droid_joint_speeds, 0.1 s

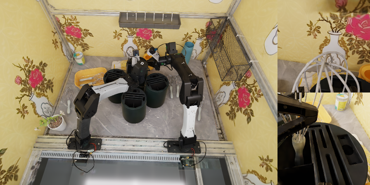R joints 11 124 112 -39 -61 -49, 485 -64 223, 15 91 -38, 99 -14 4, 1. L joints -47 113 89 10 -60 -9, 464 23 278, 96 25 -12, 24 -97 -6, 47. Camera -199 -27 941, 53 1 -85, 3 -100 1

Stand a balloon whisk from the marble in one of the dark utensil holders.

[0.00, 0.00, 0.00, 0.00, 0.00, 0.00, 1.00, -0.05, 0.11, -0.43, 0.54, -0.10, 0.01, 0.97]
